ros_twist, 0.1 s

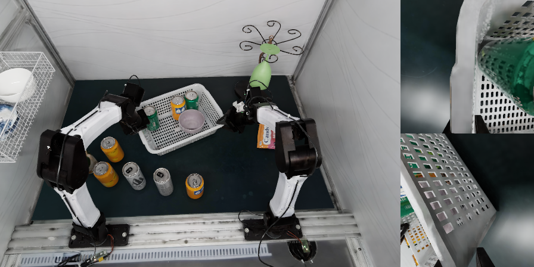R 408 -150 89, 27 70 -67, -29 -60 -74, 21. L 391 185 100, 29 -2 -96, 42 -90 15, 14. Camera -151 -40 892, 54 -2 -84, -4 -100 0

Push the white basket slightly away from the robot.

right_twist: {linear: {x: 0.000, y: 0.000, z: 0.000}, angular: {x: -0.03, y: 0.01, z: -0.07}}
right_gripper: {position: 0.000}
left_twist: {linear: {x: 0.015, y: 0.000, z: -0.004}, angular: {x: -0.01, y: 0.01, z: -0.03}}
left_gripper: {position: 0.000}
